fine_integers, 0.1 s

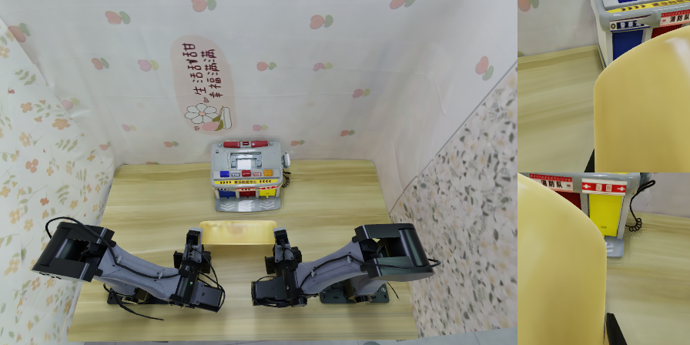R 132 -90 68, 92 12 -38, 15 -99 6, 3. L 133 146 73, 93 -10 -36, -14 -99 -7, 3. Camera -163 -25 898, 55 -1 -84, -1 -100 0
13187,-8992,6784,-25718,-2560,-17269,321,13300,14598,7265,25672,-2439,17629,322

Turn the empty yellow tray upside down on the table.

14802,-8865,6885,-24142,-2726,-19725,0,14999,14539,6930,24181,-2612,19817,0
